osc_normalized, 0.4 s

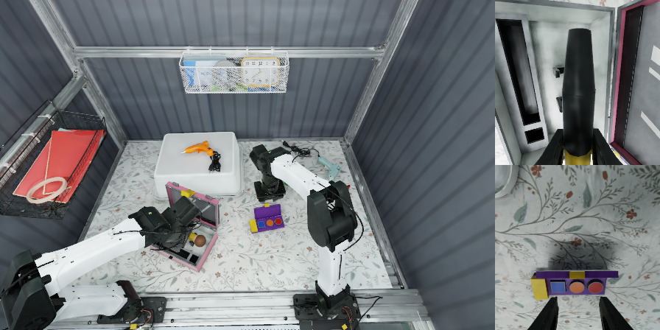R 336 -140 99, 4 0 -100, 17 -99 1, 38. L 205 152 107, 36 -3 -93, 83 -44 34, 24. Camera -133 -60 867, 64 0 -77, -2 -100 -1

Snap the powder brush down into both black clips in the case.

[0.000, 0.000, 0.000, 0.000, 0.000, 0.000, 0.14, 0.097, 0.024, -0.110, -0.015, 0.008, 0.067, 1.00]
